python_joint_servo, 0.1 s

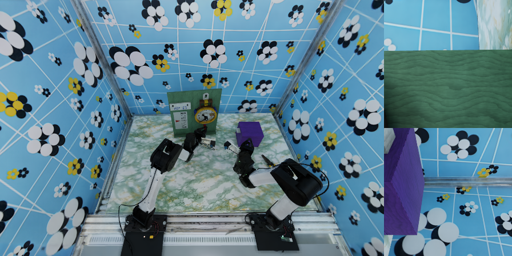R joints 34 95 25 70 62 -89, 363 -239 172, 88 -47 0, 0 -1 100, 28. L joints -29 138 72 64 5 91, 526 -11 88, 82 -57 -3, -3 2 -100, 29. Camera -129 66 893, 64 1 -77, 0 -100 -2
right.servo_j([0.595, 1.653, 0.437, 1.215, 1.075, -1.561])
right.gripper.move(0.028)
left.servo_j([-0.506, 2.401, 1.265, 1.119, 0.083, 1.581])
left.gripper.move(0.029)

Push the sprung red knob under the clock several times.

right.gripper.move(0.029)
left.servo_j([-0.502, 2.353, 1.248, 1.109, 0.097, 1.570])
left.gripper.move(0.028)
